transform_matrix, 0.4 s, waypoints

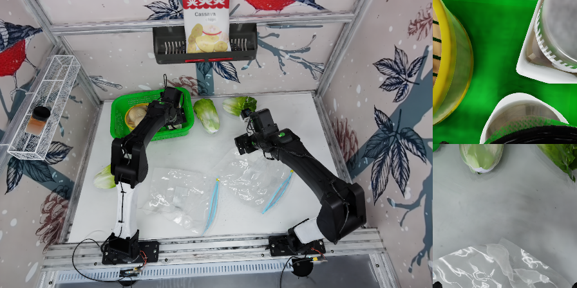R 359 -148 185, 56 24 -79, 40 -92 0, 90. L 548 177 81, 49 12 -86, 24 -97 0, 86. Camera -141 -18 969, 53 -1 -85, -4 -100 -2
right matrix: 0.725 0.402 0.559 0.359 0.318 -0.916 0.245 -0.148 0.611 0.001 -0.792 0.185; gripper: 0.090
left matrix: 0.840 0.239 0.487 0.548 0.204 -0.971 0.124 0.177 0.503 -0.005 -0.864 0.081; gripper: 0.086

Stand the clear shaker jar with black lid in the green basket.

right matrix: 0.726 0.402 0.558 0.359 0.320 -0.916 0.244 -0.148 0.609 0.002 -0.793 0.184; gripper: 0.092
left matrix: 0.826 0.251 0.506 0.505 0.222 -0.968 0.118 0.176 0.519 0.015 -0.855 0.152; gripper: 0.091
